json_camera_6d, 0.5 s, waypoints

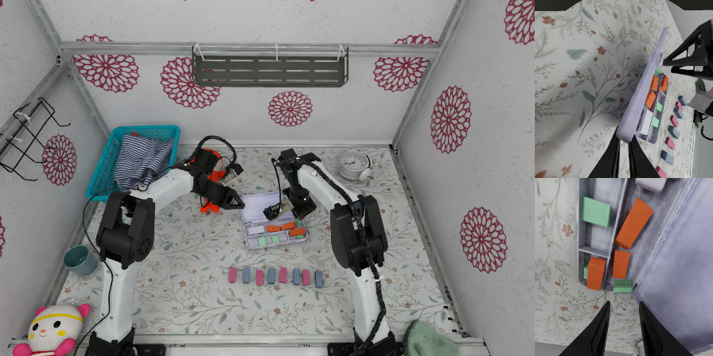R 100 114 956, 5 59 81, -44 -71 55, 38. L -88 90 972, 72 43 55, 54 15 -83, 11. Camera 875, 0 -63 -78
{"right": {"position": [0.100, 0.114, 0.956], "rotation": [-0.897, 0.381, -0.223, -0.439, -0.714, 0.546], "gripper": 0.038}, "left": {"position": [-0.088, 0.090, 0.972], "rotation": [0.436, -0.892, 0.122, 0.539, 0.150, -0.829], "gripper": 0.011}}

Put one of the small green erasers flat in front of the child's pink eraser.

{"right": {"position": [0.102, 0.120, 0.961], "rotation": [-0.883, 0.409, -0.229, -0.464, -0.693, 0.553], "gripper": 0.039}, "left": {"position": [-0.088, 0.091, 0.972], "rotation": [0.438, -0.891, 0.119, 0.539, 0.154, -0.828], "gripper": 0.006}}
